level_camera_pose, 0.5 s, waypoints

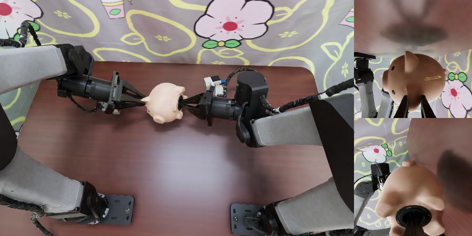R 2 466 237, -94 23 26, 16 95 -26, 1. L -116 456 244, 87 49 -1, 1 2 100, 19. Camera 560, -3 92 38, 100 3 0
R501617309406523526516595474001 L471614311587549499501502600019

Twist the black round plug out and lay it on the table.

R501617309406523527534574558000 L471614311587549498502501600000
